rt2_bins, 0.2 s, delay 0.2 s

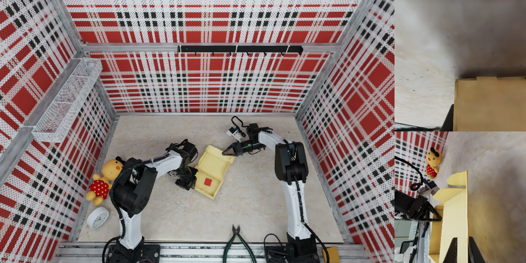R 437 -78 63, -15 93 -34, 44 -24 -87, 14. L 272 84 30, -15 -30 -94, 86 -50 2, 2. Camera -96 57 911, 62 1 -78, 1 -100 0

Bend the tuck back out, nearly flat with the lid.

0 130 114 140 128 128 128 217 128 128 128 129 129 128 255
